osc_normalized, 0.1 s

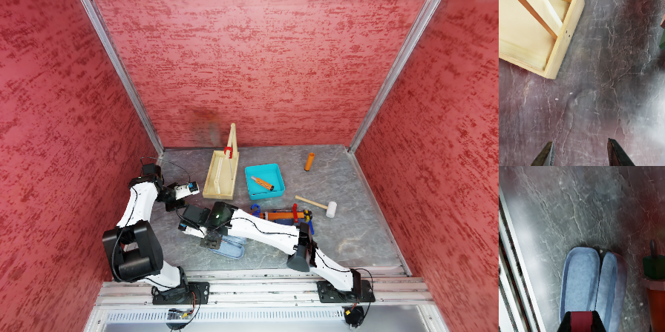R 159 193 144, 15 24 -96, 98 -16 12, 14. L 321 322 135, 29 -38 -88, -94 -30 -18, 41. Camera -116 51 888, 64 0 -77, -1 -100 0

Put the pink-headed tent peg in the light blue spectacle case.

[0.005, -0.006, -0.030, -0.025, -0.004, -0.001, 1.00, 0.000, 0.000, 0.000, 0.000, 0.000, 0.000, 0.10]
